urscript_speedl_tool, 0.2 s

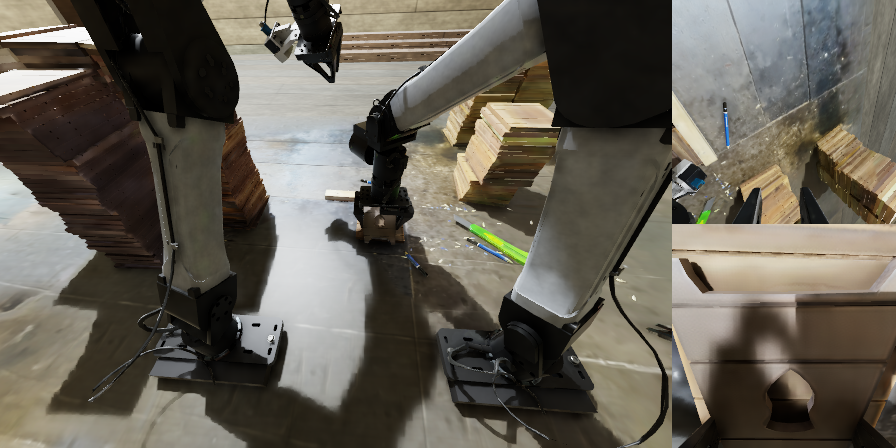R 95 390 362, 1 100 -3, 99 -1 -11, 81. L -12 120 560, 27 84 48, 28 -54 79, 25. Camera 418, -2 73 68, 100 3 0

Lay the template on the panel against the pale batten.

speedl(in_tool([-0.002, -0.001, -0.001, 0.00, 0.00, 0.00]), a=5) # right
rq_move(49) # right
speedl(in_tool([0.000, 0.000, 0.000, 0.00, 0.00, 0.00]), a=5) # left
rq_move(189) # left
